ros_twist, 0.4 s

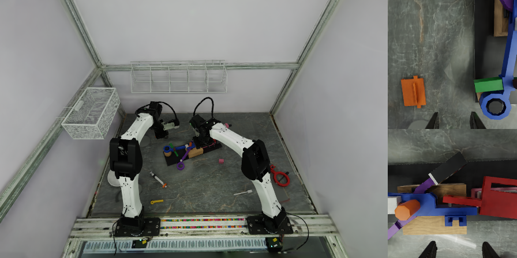R 401 -1 98, 25 8 -96, 35 -94 1, 47. L 456 211 126, 24 -24 -94, -93 -32 -15, 33. Camera -114 58 871, 64 -2 -77, -2 -100 1

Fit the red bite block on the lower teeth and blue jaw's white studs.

right_twist: {linear: {x: 0.000, y: 0.001, z: 0.000}, angular: {x: 0.00, y: 0.00, z: 0.00}}
right_gripper: {position: 0.048}
left_twist: {linear: {x: 0.000, y: 0.000, z: 0.000}, angular: {x: 0.00, y: 0.00, z: 0.00}}
left_gripper: {position: 0.032}
